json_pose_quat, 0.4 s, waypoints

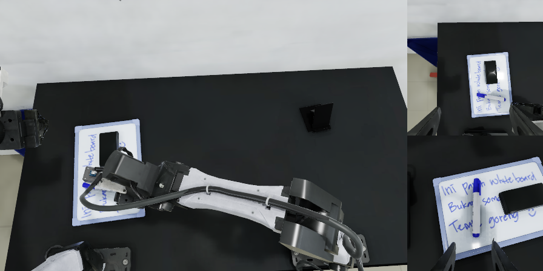R 180 218 109, 11 62 -78, 98 -18 0, 39. L 271 357 313, 46 0 -89, 0 -100 0, 82. Camera 55 17 807, 34 -2 -94, -5 -100 0
{"right": {"position": [0.180, 0.218, 0.109], "rotation": [0.213, -0.723, -0.606, -0.254], "gripper": 0.039}, "left": {"position": [0.271, 0.357, 0.313], "rotation": [0.000, 0.971, -0.002, 0.238], "gripper": 0.082}}

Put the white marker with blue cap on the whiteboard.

{"right": {"position": [0.179, 0.216, 0.113], "rotation": [0.213, -0.723, -0.606, -0.255], "gripper": 0.040}}
